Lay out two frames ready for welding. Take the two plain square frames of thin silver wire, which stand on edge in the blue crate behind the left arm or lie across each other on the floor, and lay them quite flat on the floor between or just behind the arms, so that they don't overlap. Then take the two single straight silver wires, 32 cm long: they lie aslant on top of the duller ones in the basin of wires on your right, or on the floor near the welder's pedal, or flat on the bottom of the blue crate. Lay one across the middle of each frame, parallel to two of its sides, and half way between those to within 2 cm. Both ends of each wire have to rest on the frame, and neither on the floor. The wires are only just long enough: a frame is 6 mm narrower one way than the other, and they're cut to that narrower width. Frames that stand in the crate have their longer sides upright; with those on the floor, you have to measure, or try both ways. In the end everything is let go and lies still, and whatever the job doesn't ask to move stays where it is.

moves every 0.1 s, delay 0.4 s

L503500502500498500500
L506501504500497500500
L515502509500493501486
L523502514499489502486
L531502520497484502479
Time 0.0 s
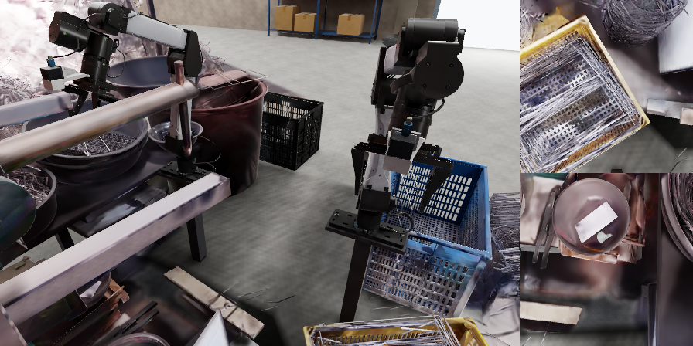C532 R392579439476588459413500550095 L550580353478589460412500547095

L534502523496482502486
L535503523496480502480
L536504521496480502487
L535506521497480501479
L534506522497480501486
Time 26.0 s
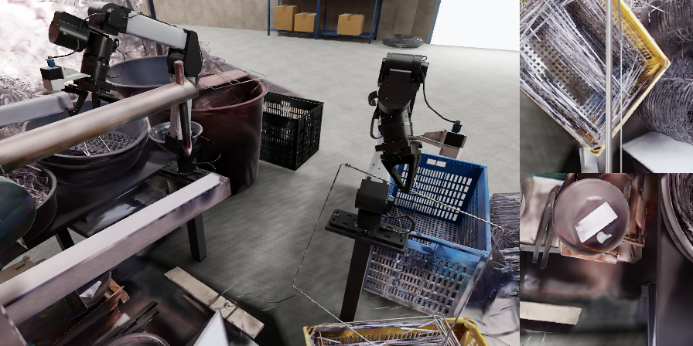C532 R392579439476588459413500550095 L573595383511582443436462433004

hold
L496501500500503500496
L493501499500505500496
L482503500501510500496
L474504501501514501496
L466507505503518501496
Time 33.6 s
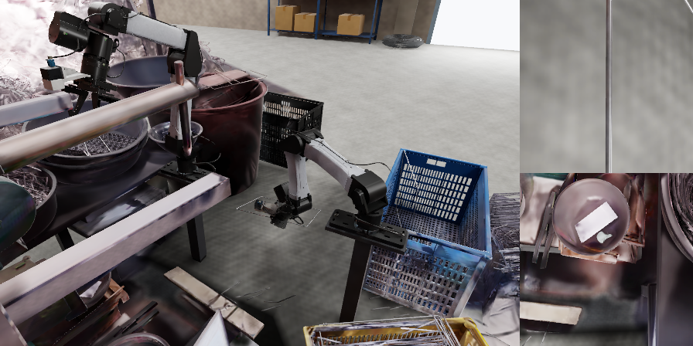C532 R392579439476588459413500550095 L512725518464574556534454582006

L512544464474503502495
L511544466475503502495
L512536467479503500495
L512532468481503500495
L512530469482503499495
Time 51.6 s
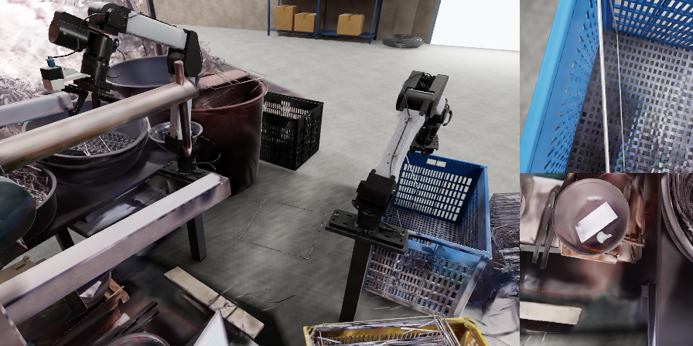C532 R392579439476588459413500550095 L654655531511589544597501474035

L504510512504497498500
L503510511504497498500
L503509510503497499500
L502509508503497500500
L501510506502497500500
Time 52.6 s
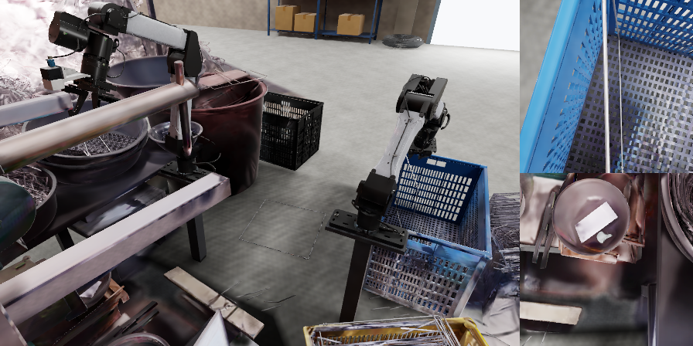C532 R392579439476588459413500550095 L654659533510589545597501477035

L502496503
L502497501
hold
hold
hold
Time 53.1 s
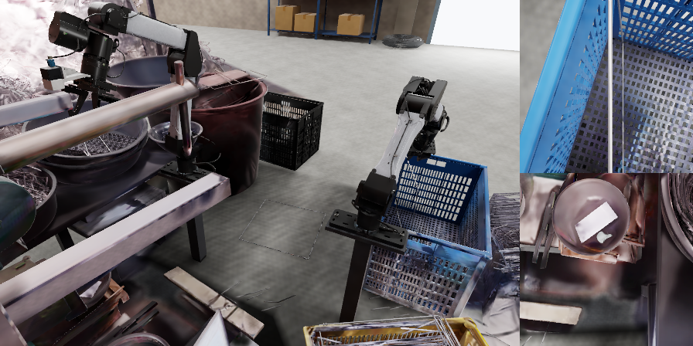C532 R392579439476588459413500550095 L654660535509588547598501479035

L501503499500500500495
L501507499500500500495
L500516499500500500494
L499524499
L498525497
L497525495
L497523495
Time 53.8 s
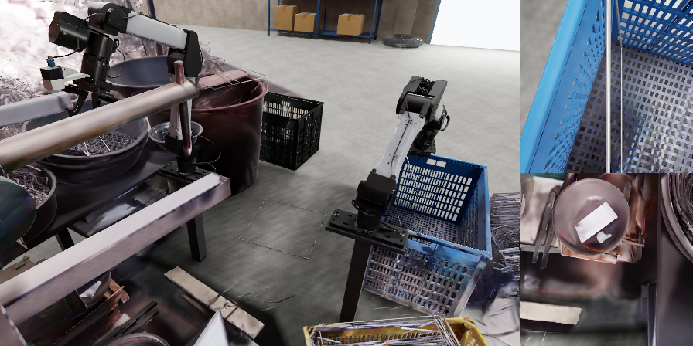C532 R392579439476588459413500550095 L654660536510587548598500479029

L497521496
L497520495
L496517494
L496516494
L496516495
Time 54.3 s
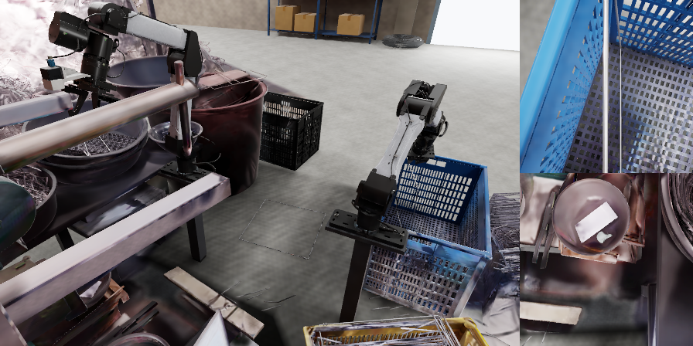C532 R392579439476588459413500550095 L655667536510587549598500479027

L496518494
L495519494
L495517493
L495514494
L496511494
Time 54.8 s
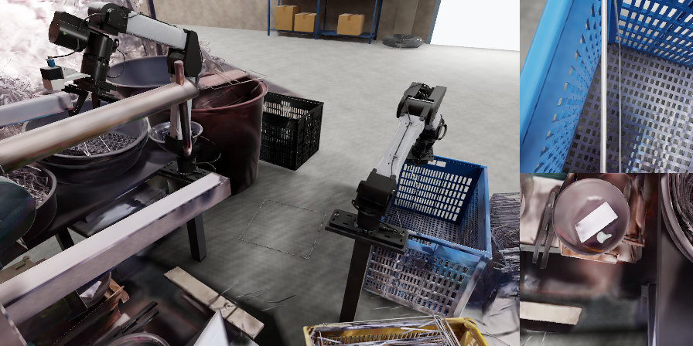C532 R392579439476588459413500550095 L655669536511587549598500479027

L496510494498500501495
L496510493498500501495
L496510493498500501494
L496509494498501501494
L498505497499501501494
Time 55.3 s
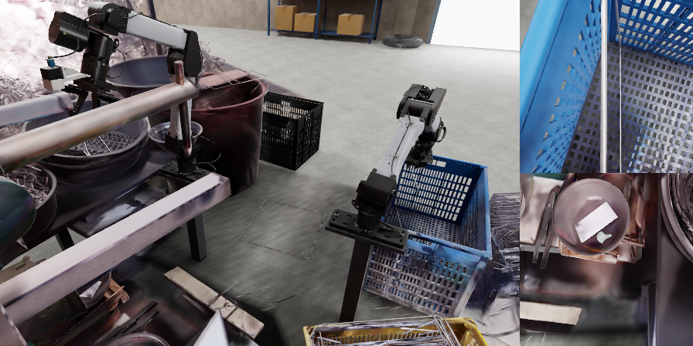C532 R392579439476588459413500550095 L655671536511587549598500479025

L500502499499501500494
L501501499500501500494
L500500499500501500495
L501500499500501500495
L500500500499500500495
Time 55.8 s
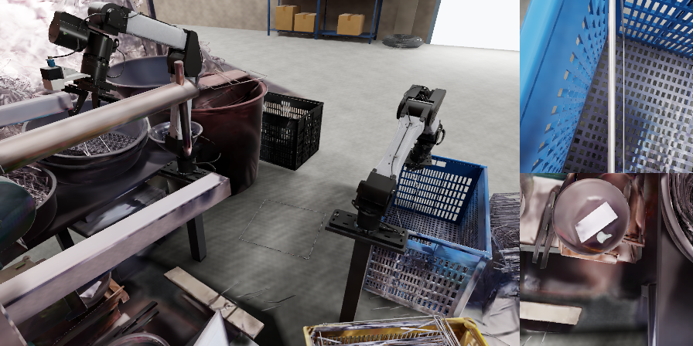C532 R392579439476588459413500550095 L654674535509587548598501479014

L501499500500500500495
L501499500500500500495
hold
hold
L500499500500500500507
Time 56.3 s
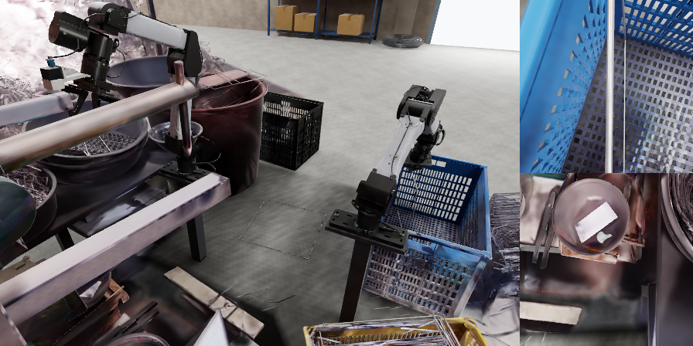C532 R392579439476588459413500550095 L654674535510587548598501479005

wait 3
L500498500500500500490
L500496499
L500491497
L500486495
L499477492
L498469487
L497458482
L499449482
L501442483503499498496
L501439484504499497496
L497436481503499498496
L494434479503498498496
L491430476503498499496
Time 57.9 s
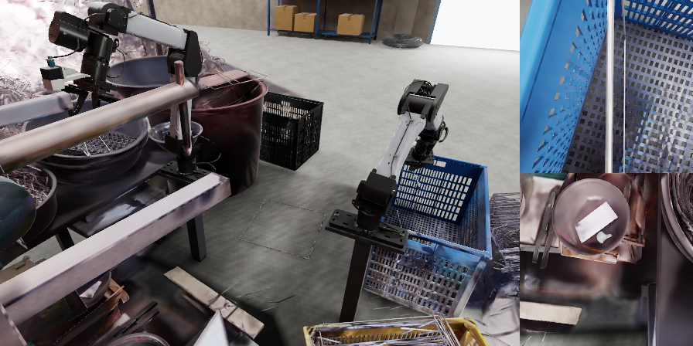C532 R392579439476588459413500550095 L652666528508589544597502478004

L489427473503498499496
L488426470502498500496
L487427469502498500496
L485428468501497501496
L486427470502497500496
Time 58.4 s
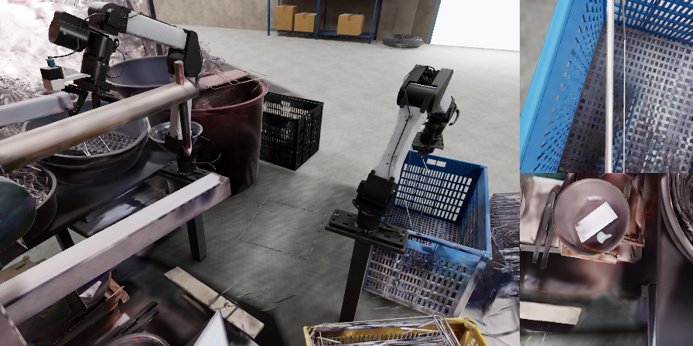C532 R392579439476588459413500550095 L652644520510588546597500477004

L487423471503497499496
L486421470503497499496
L485422469503498500496
L483423469502498500496
L481427467
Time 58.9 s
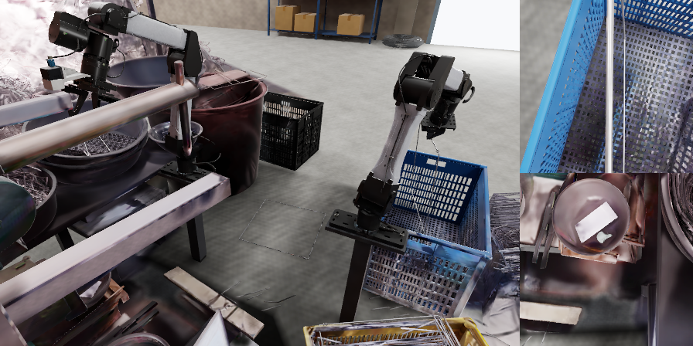C532 R392579439476588459413500550095 L649621509510589545597501477004

L480430466
L480437462502500500496
L480444460502502498496
L481456457502505497496
L483461457502507495496
